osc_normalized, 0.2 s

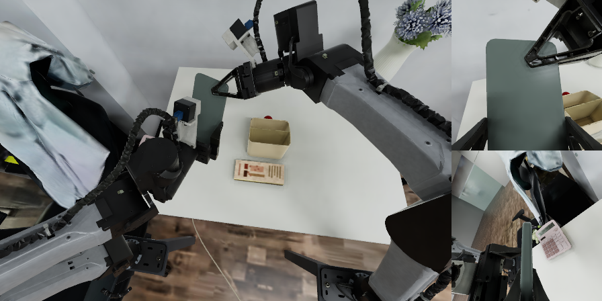R 379 86 276, -13 95 -30, 66 -14 -73, 9. L 323 116 234, 94 -24 -24, -26 -96 -6, 82. Camera 97 12 614, 38 10 -92, 12 -99 -6

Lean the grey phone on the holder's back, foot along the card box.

[-0.003, 0.003, -0.001, 0.000, 0.000, 0.000, 1.00, 0.000, 0.000, 0.000, 0.000, 0.000, 0.000, 0.11]
